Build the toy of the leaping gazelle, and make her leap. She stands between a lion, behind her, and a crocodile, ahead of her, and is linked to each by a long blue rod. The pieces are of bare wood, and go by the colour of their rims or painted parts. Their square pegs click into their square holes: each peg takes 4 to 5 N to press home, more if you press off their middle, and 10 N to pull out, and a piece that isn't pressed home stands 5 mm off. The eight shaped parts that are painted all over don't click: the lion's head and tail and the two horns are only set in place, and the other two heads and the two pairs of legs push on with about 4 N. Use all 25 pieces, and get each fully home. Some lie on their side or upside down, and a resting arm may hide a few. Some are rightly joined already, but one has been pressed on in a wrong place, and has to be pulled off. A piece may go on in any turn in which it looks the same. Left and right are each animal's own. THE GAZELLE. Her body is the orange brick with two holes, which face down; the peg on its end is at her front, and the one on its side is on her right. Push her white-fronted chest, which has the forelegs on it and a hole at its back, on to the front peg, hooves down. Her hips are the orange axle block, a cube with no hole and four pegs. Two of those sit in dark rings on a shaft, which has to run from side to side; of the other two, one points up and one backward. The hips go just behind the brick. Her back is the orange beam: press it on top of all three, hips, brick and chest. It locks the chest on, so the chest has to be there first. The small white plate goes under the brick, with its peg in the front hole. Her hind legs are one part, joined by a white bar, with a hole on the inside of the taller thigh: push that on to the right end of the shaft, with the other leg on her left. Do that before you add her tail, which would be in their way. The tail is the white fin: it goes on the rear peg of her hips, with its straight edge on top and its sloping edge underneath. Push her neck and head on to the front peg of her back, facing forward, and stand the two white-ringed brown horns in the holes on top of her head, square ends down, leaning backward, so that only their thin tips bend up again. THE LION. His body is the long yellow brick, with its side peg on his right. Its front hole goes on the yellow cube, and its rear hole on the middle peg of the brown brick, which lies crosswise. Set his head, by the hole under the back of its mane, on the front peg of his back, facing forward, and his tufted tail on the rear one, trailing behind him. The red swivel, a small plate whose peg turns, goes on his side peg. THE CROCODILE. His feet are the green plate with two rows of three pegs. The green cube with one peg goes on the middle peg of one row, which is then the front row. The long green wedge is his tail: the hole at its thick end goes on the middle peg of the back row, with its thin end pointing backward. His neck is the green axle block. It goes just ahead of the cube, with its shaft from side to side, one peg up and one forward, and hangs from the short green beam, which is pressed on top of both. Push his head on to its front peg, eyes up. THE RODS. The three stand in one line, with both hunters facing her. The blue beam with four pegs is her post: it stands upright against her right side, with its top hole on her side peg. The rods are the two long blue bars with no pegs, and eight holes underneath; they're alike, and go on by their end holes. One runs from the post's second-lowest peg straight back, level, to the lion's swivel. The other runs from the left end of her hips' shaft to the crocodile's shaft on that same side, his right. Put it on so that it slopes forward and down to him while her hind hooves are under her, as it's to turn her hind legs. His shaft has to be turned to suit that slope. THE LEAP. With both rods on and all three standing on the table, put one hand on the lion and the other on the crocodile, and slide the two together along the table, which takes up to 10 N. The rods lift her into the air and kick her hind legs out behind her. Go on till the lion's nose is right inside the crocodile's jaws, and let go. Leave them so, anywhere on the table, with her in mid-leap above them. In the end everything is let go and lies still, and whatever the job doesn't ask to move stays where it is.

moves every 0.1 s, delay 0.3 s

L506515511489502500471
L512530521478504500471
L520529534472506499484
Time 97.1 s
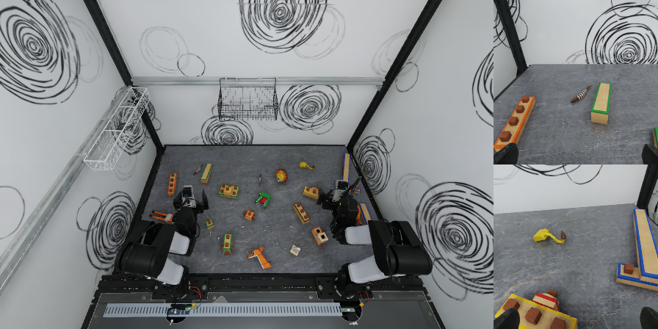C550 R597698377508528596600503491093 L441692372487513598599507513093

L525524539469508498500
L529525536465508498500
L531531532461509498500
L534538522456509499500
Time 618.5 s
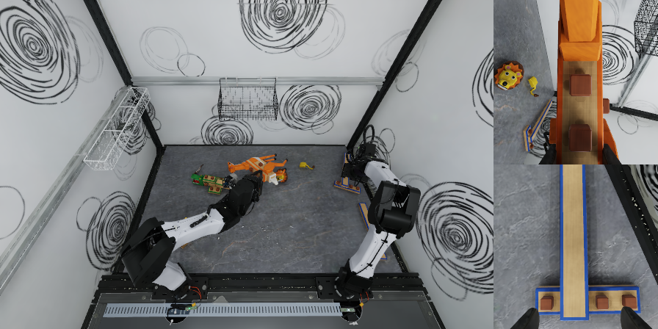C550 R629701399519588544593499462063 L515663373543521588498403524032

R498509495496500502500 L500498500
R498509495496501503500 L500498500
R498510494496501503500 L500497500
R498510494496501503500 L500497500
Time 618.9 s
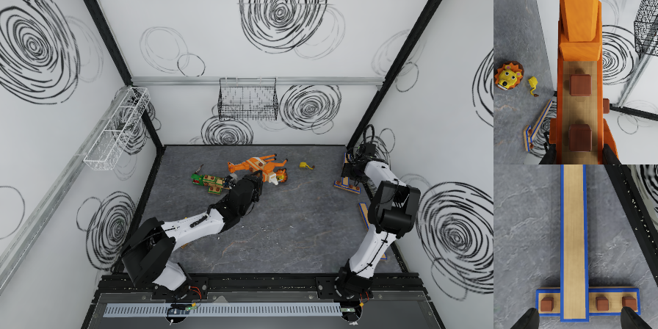C550 R629701399519588544593499463063 L515663373543521588498403524032

R498511494496501503500 L500498500
R498511494496501502500 L500498500
R499511493496501502500 L500498500
R499510493496501502500 L500498500
R498511493495501502500 L500498500
R498511493495501503500 L500498500
R498511493495501502500 L500498500
R498511493495501502500
R498511493495501502500
R498511493495501503500
R498511493495501502500
R498510493496501502500
R499508493496501502500
R499508493496501502500
R498508493496501502500
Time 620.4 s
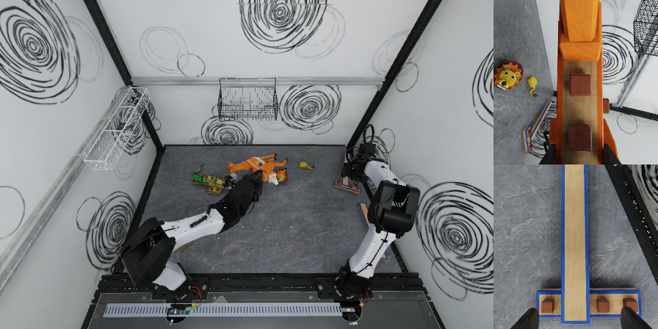C550 R629701400519588544593499463063 L515663374543520588498403524032

R498508493496501502500
R499508493496501502500
R497510497497500502500
R495513501498499502500
R495521503497499502500
R495527505496499502500
R496524502496499502500
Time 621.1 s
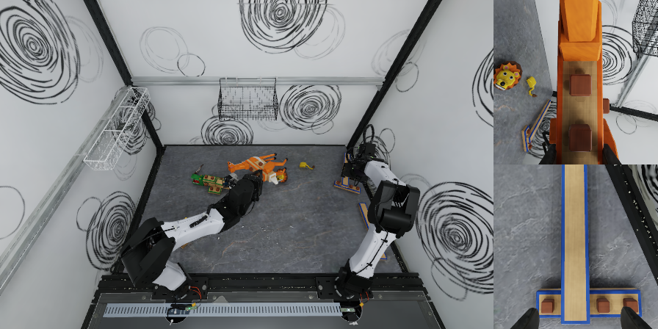C550 R629702400518588544593499463063 L515662374543520588498403523032

R497521503497499502500
R499516504
R499515505
R500516505
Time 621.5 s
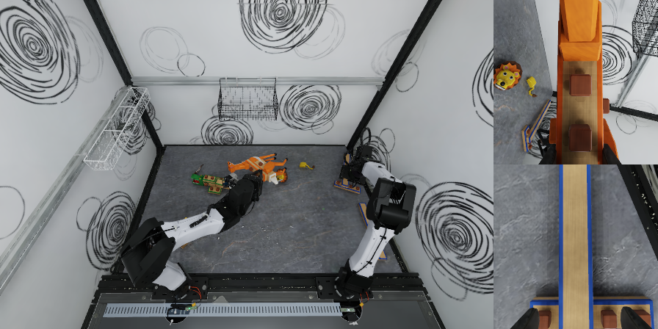C550 R629709401517589542593499463063 L515662374543520588498403523032

R500514504
R500513503
R500512503
R500513502
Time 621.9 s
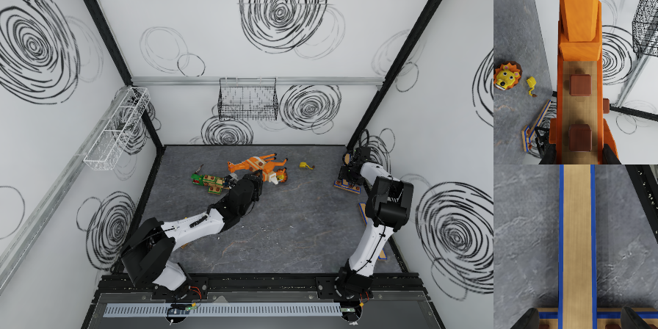C550 R630712403517589542593499464063 L515662374543520588498403523032

R499512502
R499510500
R499507499
R499506499
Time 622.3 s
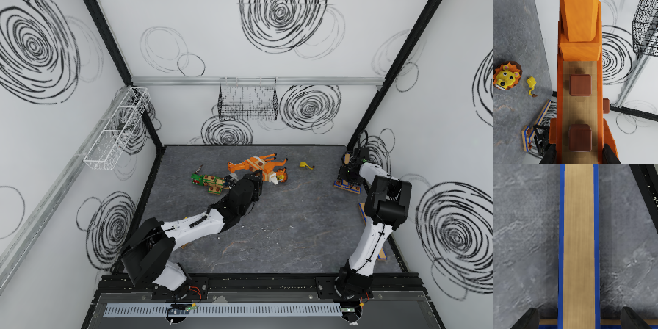C550 R630714404517589542593499464063 L515662374543520588498403523032

R498506498
R498506498
R498506497
R498506497
R498506497
R498506497
R498506497
R498506497
R498506497
R499506497
R499504497
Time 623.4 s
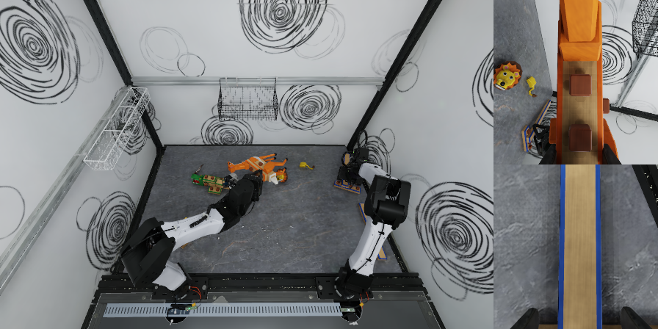C550 R630715405517589543593499464063 L515662374543520588498403523032

R500502498
R500501498
R500501498
R500501498
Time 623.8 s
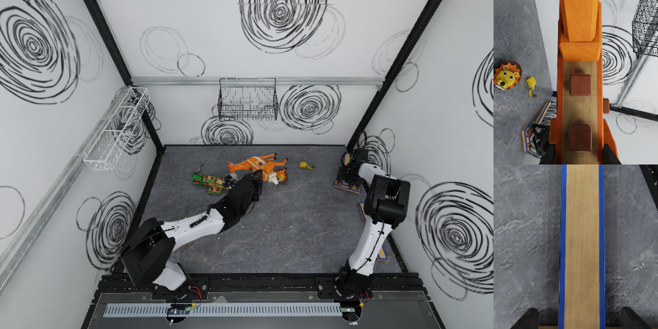C550 R630716405516589542594500465063 L515662374543520588498403523032

R500501497
R500501498
R500501498
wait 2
R500501499500501500460
R500501499500501500460
R500501499500501500474
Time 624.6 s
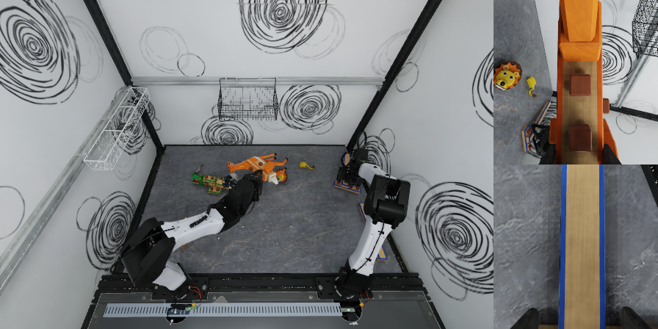C550 R630716404516590542594500465063 L515662374543520588498403523032

R500501499500501500487
R500501499500501500487
R500501499500501500487
hold
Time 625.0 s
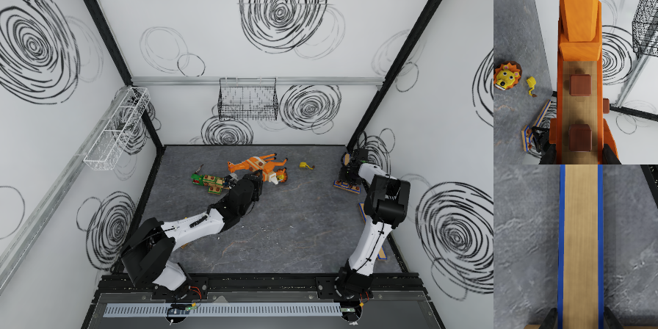C550 R630716404516590542593500464031 L515662374543520588498403523032

hold
hold
hold
hold
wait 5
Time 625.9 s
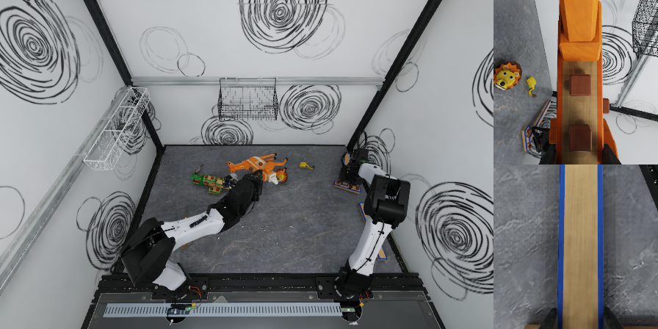C550 R630716404516589542593500464031 L515662374543520588498403523032

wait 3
R498493496498499500490 L494503503500503507490
R497484494497499501490 L487506506501506514490
R489474495497494501490 L477508511501507519490
R482464496498488500490 L469509514501507523490
R464460495500476499490 L467512512500508524490
R446457495502465499490 L468513510500510524490
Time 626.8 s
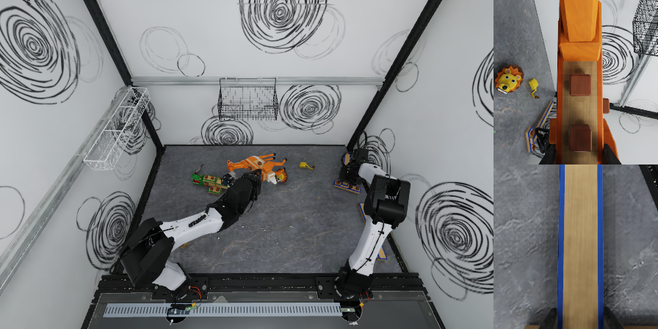C550 R630715404516590541593500464031 L511662376543522588504403522032

R431456494505456499490 L468512509500511524490
R425459490506452499490 L468511509500511523490
R425463484507450500490 L469511509499512522490
R426466480508450500490 L470510510499512521490
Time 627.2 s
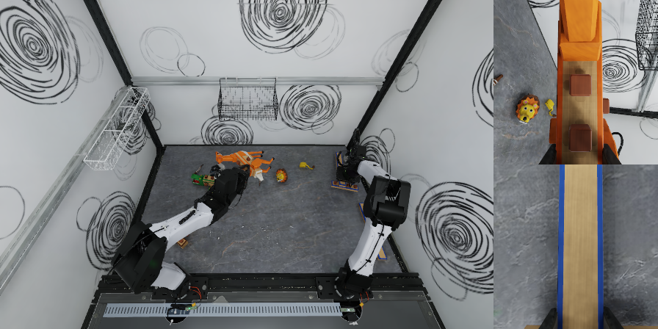C550 R620710402508591540598500482031 L500663382540527587522404520032

R428467475509449500490 L470508509500513520490
R428466472511449501490 L469507508500513519490
R430465468513449502490 L469508505500513518490
R431465465514449503490 L469508504499513517490
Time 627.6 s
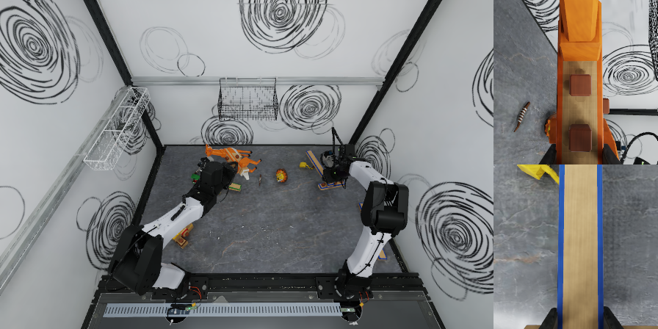C550 R595704396486590540594500534031 L485665388538534586542411517032

R433466460515449504490 L474511501498514515490
R434466457516448505490 L478514498497515514490
R437467451517448506490 L498522493494519512490
R440467448518449508490 L515529488490522511490
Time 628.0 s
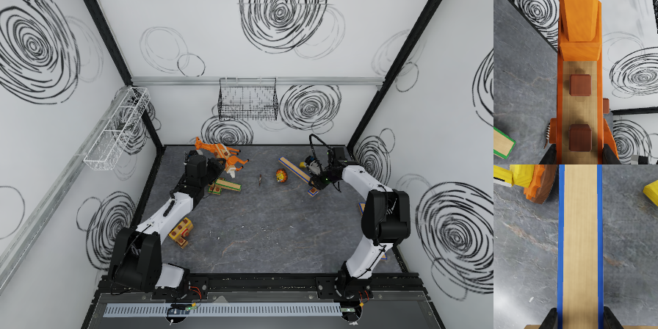C550 R577700388469588536572497569031 L474665391538538584554417513032

R443468444519449509490 L531535484487526509490
R445468441520449511490 L536538480486527508490
R449468437521449513490 L541539475485528507490
R453468434521450514490 L542537472485529505490
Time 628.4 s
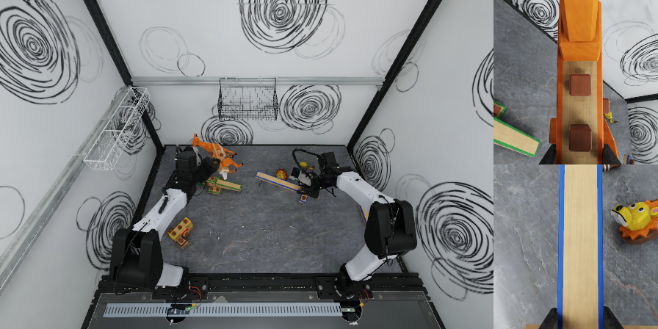C550 R558695374451583527532488594031 L470667391543544579565424507032

R458469431522451516490 L541534469485529504490
R461469429522451518490 L539533468486529503490
R467472433520455518490 L538531464486529502490
R471474438519459518490 L538530461485529501490
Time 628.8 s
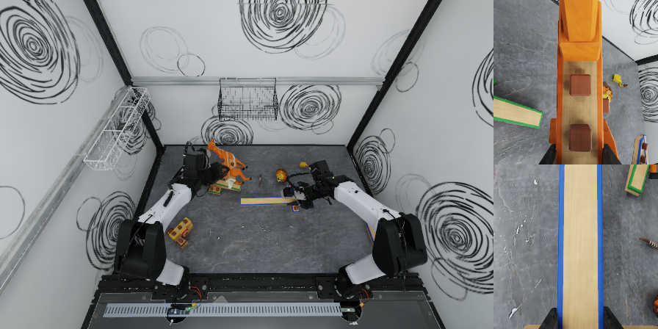C550 R541689354434574511482470594031 L481675385557556559571430498032

R477482456514471515490 L536528458485529500490
R481490470509480512490 L536525457485530498490
R484494485505488509490 L534522454484530497490
R486497493503493507490 L533520452483529496490
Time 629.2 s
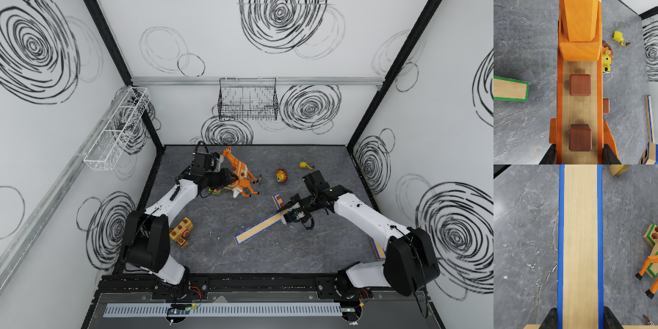C550 R532686336425566495452452573031 L491681377567563539572432487032

R490494494501494507490 L531517449483529494490
R493494494499495506490 L531515447482529493490
R495491493499496505490 L529512446481528492490
R495490493499496505490 L528508447481527491490
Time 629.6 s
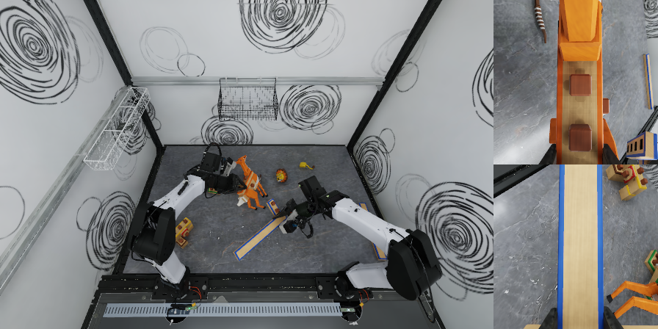C550 R529689334424564492449447568031 L500685368574566516567430475032

R495490493499496505490 L524506452482522491490
R495489493499496505490 L520504459483518492490
R495489493499496505490 L513504468485513493490
R495490493499496505490 L507503476487509495490
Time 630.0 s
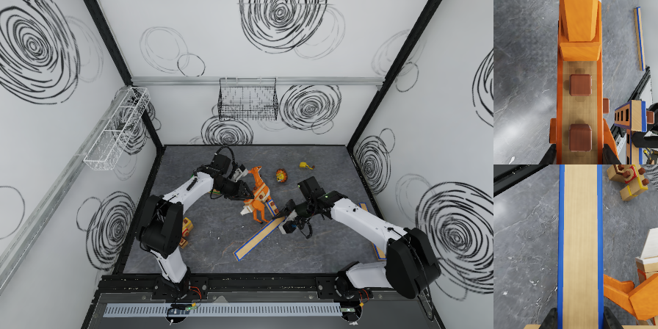C550 R529689334424564492449447568031 L507687359577564495559426468032

R495489493499496505490 L503503480488506496490
R495489493499496505490 L503503481488504496490
R495490493499496505490 L503503482488504496490
R495490493499496505490 L503504482488504496490
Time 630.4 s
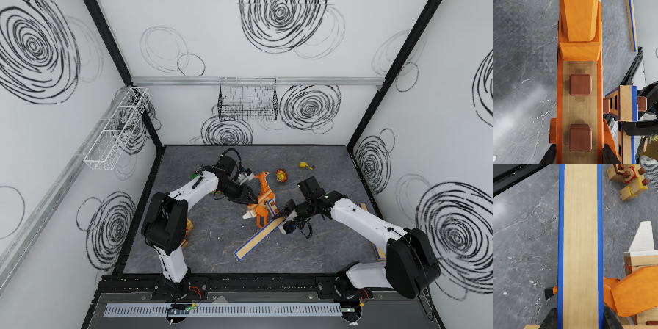C550 R529689334424564492449447568031 L510687354577562485554424465032

R495490493499496505490 L503504483488504496490
R495490493499496505490 L503504483488504496490
R496490493499496505490 L503504483488504496490
R496490494499496504490 L503504483488503496490
R497492496500497503490 L503504483488503496490
R498493497500498502490 L503504483488503496490
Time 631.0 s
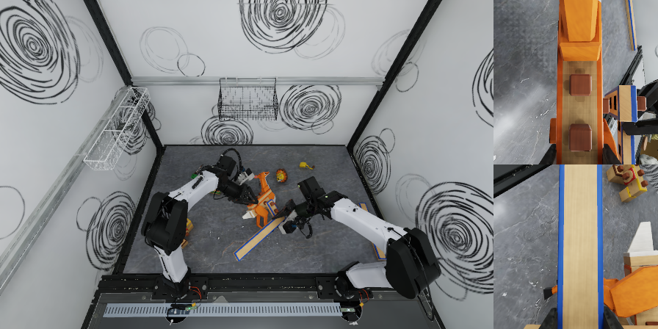C550 R529688333423563490449447567031 L510687354577561485554423464032

R498493497 L503504483488503497490
R498493497 L502504483488503497490
R499493498 L502504484489503497490
R499493498 L502504485490503497490
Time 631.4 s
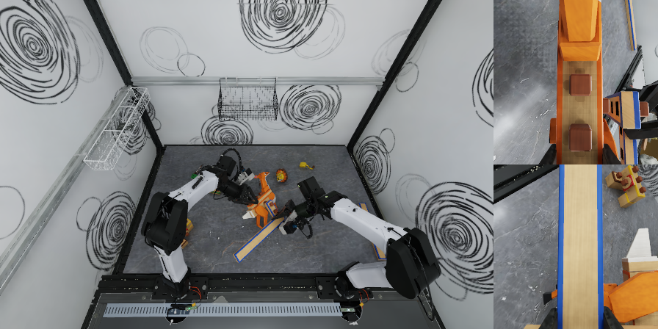C550 R528688333422562490448446567031 L510687354578561484553423465032

R499494498 L502504486490503497490
R499493498 L502504486490503497490
R499493498 L502504486490503497490
R499494498 L502503486491503497490
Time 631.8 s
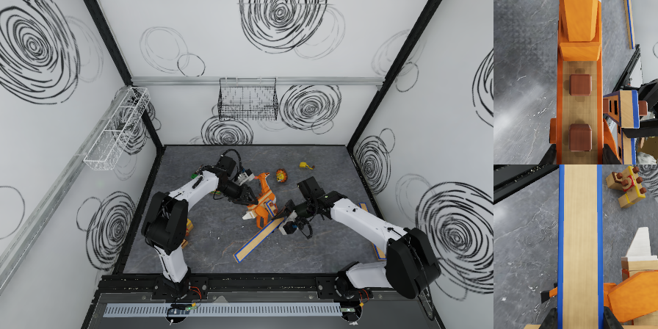C550 R528688333422562489448446567031 L510687353578560483553422466032

R499494498 L502503487491503497490
R499493498 L502503487491503497490
R499494498 L502503487491503497490
R499493498 L502503487491503497490
R499493498 L502503487491502497490
R499493498 L501502489493502498490
R499493498 L501501492495501499490
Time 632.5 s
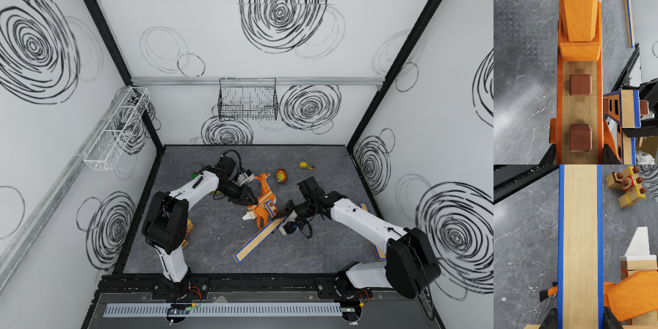C550 R528688333422562489448446567031 L510687352578560481552421467032

R499494498 L501501493496501499490
R499494499 L501501494496501499490
R499494499 L501501494496501499490
R499494500 L501501494497501499490
